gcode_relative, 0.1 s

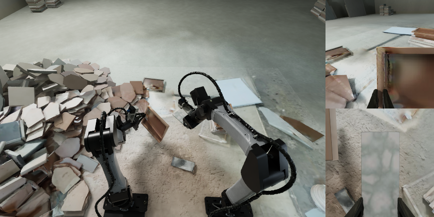R 343 -59 179, 31 28 -91, 67 -74 0, 47. L 431 194 114, 68 -72 -11, -73 -68 -5, 9. Camera -101 43 824, 64 4 -77, 4 -100 -2

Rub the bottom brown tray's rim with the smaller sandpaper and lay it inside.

T1 G91 G1 X-2.7 Y13.3 Z-1.1 A-0.1 B-0.1 C-0.2 S2.8
T2 G91 G1 X0.2 Y0.1 Z-2.7 A-0.1 B-0.2 C0.0 S0.0
